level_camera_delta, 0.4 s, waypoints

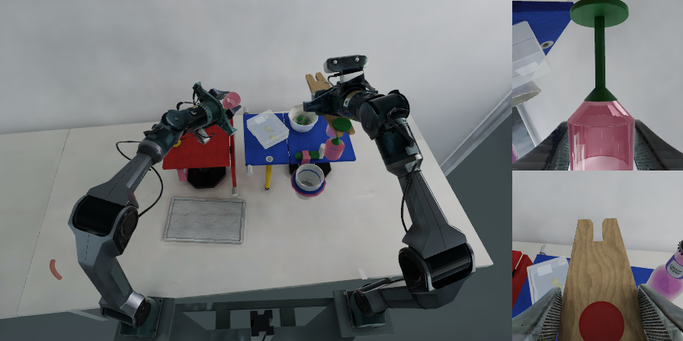R 174 493 529, -20 57 79, 97 0 24, 58. L -65 609 625, 56 35 75, -61 -43 66, 45. Camera 916, 1 84 54, 100 -1 0

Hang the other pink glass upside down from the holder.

R507501484501501502488 L545488509547510554487
